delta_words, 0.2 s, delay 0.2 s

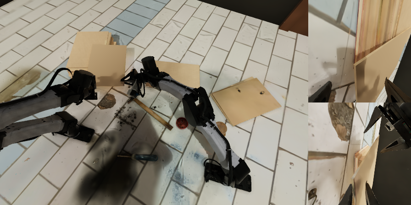R -159 655 480, -94 33 4, -33 -94 0, 18. L -319 655 448, -2 69 72, 2 -72 69, 81. Camera 721, 1 88 47, 100 -2 0

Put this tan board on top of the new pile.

R up 3 near 1 tipaway 0 close 2 L right 2 up 62 near 12 tipaway 1 tipright 1 open 1
